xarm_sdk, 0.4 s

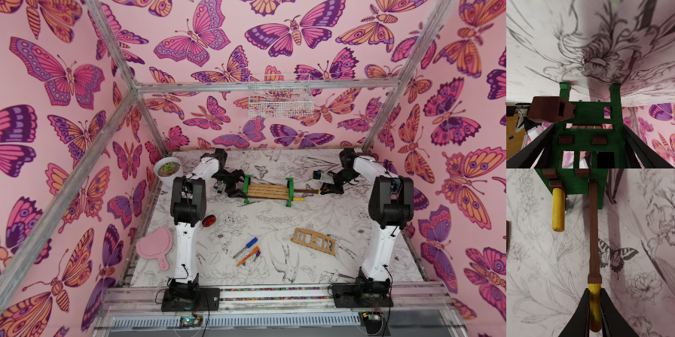R 414 -248 60, 3 47 -88, 99 -12 -3, 14. L 433 111 65, -8 -71 -70, 99 -11 0, 80. Camera -125 71 887, 64 0 -77, -2 -100 -2
right.set_servo_cartesian([413.9, -248.1, 60.0, -178.2, -27.8, 82.3])
right.set_gripper_position(131)
left.set_servo_cartesian([432.6, 110.9, 65.2, 179.7, 45.8, 83.2])
left.set_gripper_position(733)

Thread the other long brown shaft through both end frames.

right.set_servo_cartesian([420.4, -230.1, 60.4, -179.4, -28.1, 82.8])
right.set_gripper_position(0)
left.set_gripper_position(361)
